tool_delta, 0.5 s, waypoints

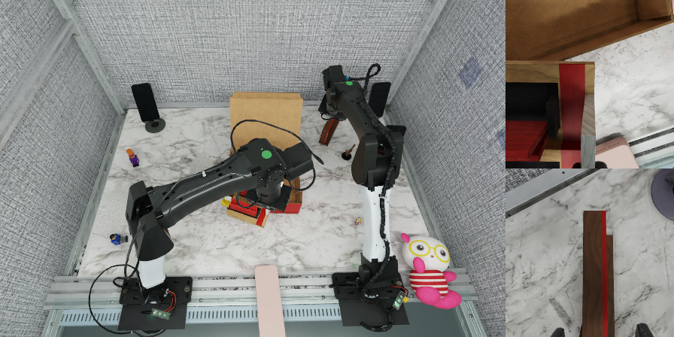R 304 739 735, 27 82 50, 88 0 -47, 40. L 43 667 322, 8 99 12, 93 -3 -36, 6. Camera 856, 0 84 55, 100 0 0

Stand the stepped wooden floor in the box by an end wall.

R501500497500500500501 L519429495494497573494
